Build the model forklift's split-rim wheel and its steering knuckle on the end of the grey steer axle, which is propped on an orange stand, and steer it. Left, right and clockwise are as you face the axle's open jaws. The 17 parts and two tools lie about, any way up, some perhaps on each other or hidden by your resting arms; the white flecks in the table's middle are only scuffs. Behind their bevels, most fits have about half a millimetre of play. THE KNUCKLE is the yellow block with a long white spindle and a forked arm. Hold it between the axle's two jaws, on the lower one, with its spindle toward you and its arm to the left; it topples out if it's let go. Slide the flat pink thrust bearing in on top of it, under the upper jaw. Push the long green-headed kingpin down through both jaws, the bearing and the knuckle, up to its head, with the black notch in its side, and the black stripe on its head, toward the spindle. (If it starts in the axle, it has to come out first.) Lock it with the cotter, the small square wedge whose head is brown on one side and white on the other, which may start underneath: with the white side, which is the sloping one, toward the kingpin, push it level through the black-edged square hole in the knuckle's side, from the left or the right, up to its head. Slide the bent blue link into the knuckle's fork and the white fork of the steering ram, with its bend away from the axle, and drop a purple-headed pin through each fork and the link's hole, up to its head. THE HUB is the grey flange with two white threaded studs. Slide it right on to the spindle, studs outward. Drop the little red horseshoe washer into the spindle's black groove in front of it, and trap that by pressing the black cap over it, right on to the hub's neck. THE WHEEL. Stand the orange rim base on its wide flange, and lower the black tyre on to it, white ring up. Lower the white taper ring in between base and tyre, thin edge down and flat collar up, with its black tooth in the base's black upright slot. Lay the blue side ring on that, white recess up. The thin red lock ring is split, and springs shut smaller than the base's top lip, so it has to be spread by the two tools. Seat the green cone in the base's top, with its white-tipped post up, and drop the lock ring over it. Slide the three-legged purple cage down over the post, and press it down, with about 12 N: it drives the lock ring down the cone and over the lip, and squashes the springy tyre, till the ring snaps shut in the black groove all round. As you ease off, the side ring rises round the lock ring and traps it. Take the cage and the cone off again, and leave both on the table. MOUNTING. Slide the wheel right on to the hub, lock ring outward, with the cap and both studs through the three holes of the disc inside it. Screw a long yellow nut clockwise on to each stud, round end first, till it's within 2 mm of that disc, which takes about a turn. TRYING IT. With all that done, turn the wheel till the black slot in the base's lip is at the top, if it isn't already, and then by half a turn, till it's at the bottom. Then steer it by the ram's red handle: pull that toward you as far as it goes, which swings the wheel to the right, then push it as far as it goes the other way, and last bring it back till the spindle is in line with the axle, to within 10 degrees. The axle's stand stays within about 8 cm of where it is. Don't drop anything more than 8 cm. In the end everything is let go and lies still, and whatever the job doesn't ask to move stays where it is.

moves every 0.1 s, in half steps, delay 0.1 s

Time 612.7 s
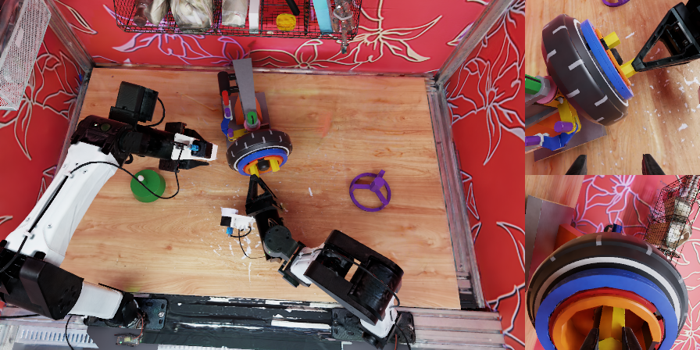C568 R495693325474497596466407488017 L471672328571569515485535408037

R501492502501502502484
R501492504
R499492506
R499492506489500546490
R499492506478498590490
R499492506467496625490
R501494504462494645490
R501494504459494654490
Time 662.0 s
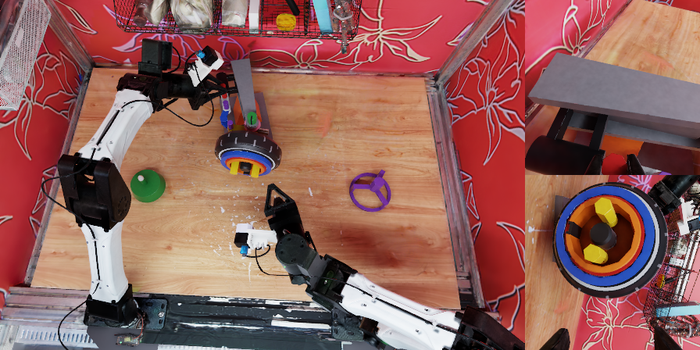C568 R507680310473523593477404517061 L477683383580550535541499409016

L501496517505496496490
L501496517505496496490
L502496519505496496490
L503496518505496496490
L502496519505496496490
L501498517505496496490
L506498508505496496490
L510498497505496496490
L510498497505496496490
L504498492504494499490
L505498486
L504500482
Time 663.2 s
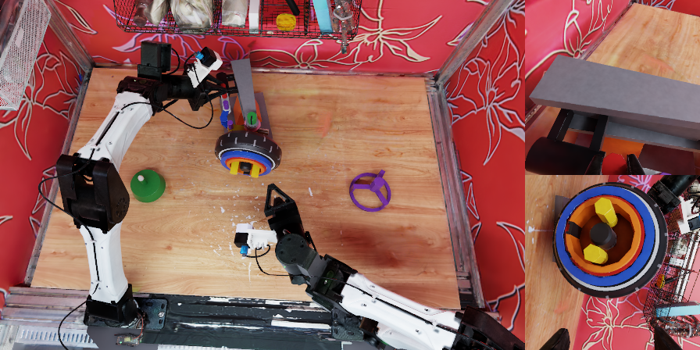C568 R507680310473523593477404517061 L477683383581547536541500409016

L505500476
L507500472
L506500468496496505490
L505500471498496507490
L505500476498496507490
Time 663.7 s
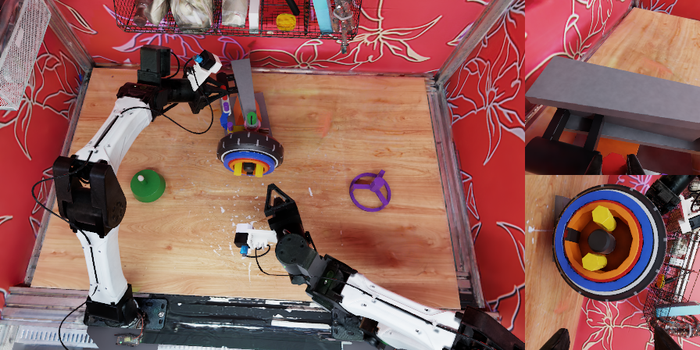C568 R507680310473523593477404517061 L477683381581545537542500409016

L504500479498496507490
L504500482498496507490
L504500482498496507490
L504500482498496507490
L504500485498496507490
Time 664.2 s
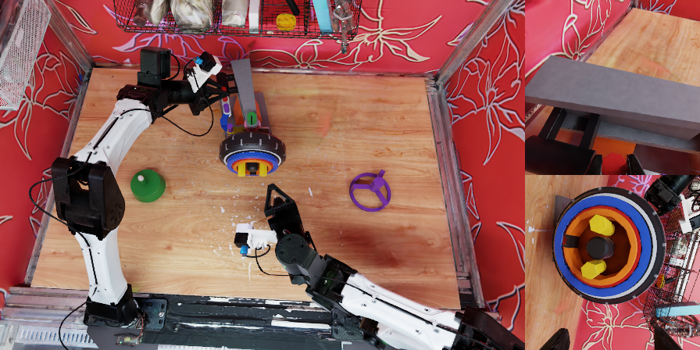C568 R507680310473523593477404517061 L477683380581545537542500409016

L502500489498498507490
L501500494
L502500496
hold
hold
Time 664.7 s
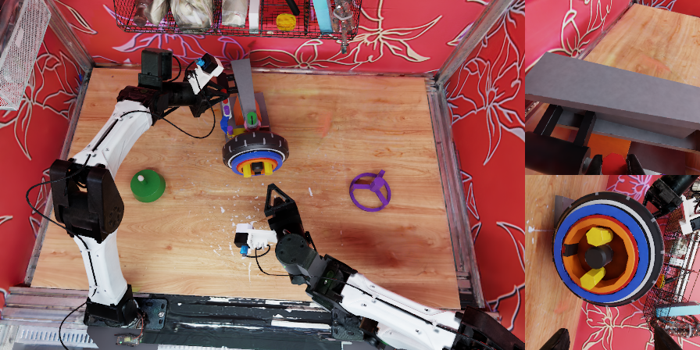C568 R507680310473523593477404517061 L478683379580547538543500410016

hold
hold
hold
hold
hold
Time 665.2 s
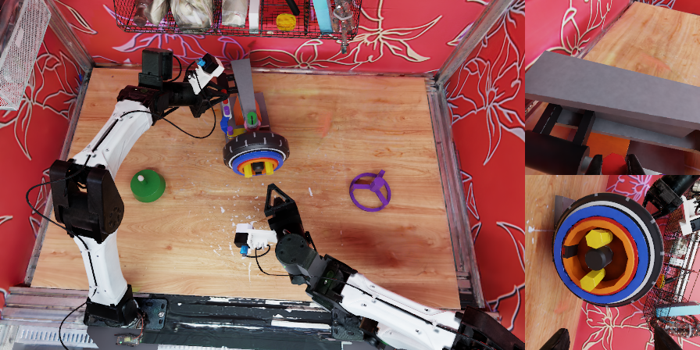C568 R507680310473523593477404517061 L478683379579548538544500410016

hold
L500500500502500499518
L500500500502500499518
L500500500500500497515
L492498506
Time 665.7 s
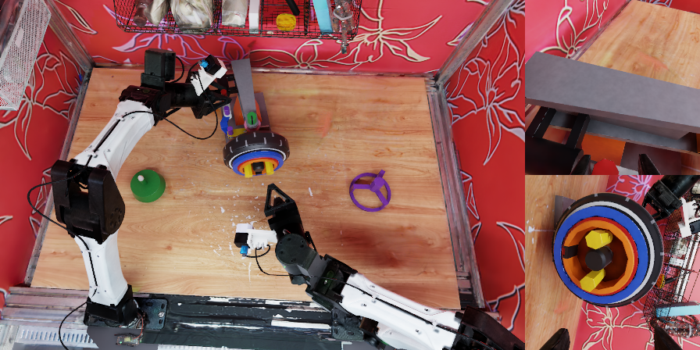C568 R507680310473523593477404517061 L479683377579549537542500409032

L486496508
L490496507
L492496506
L492494506
L494494505
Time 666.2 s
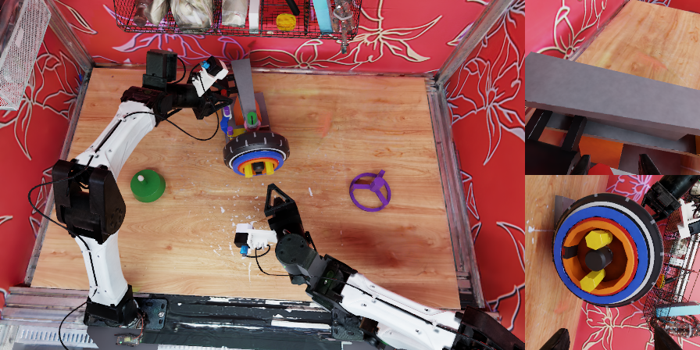C568 R507680310473523593477404517061 L480684377579549537542500409032

L495494504
L498496501
L502496499
hold
hold
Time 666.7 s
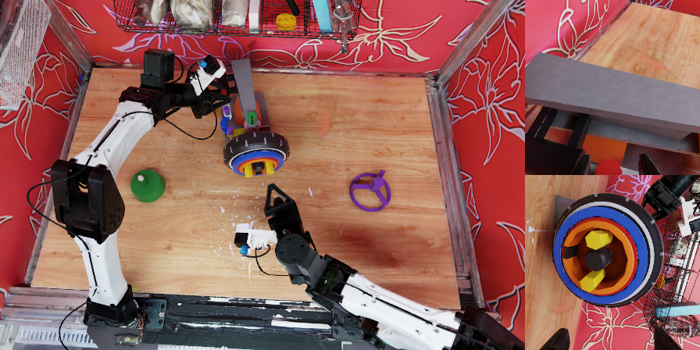C568 R507680310473523593477404517061 L479683378580547538543500410032

L481486492
L461476485
L449466469
L447460457
L464464442
L480474440501504504500
